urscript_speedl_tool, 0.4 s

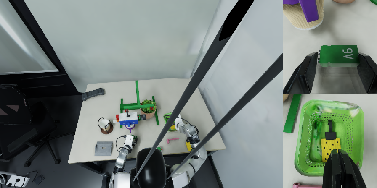R 253 913 438, -2 78 62, 96 -16 23, 0. L -70 985 355, 29 50 82, 94 -1 -33, 53. Camera 1023, -1 78 62, 100 1 0

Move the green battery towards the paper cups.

speedl(in_tool([0.000, 0.000, 0.000, 0.00, 0.00, 0.00]), a=5) # right
rq_move(255) # right
speedl(in_tool([-0.023, 0.018, 0.029, -0.14, -0.01, 0.07]), a=5) # left
rq_move(219) # left
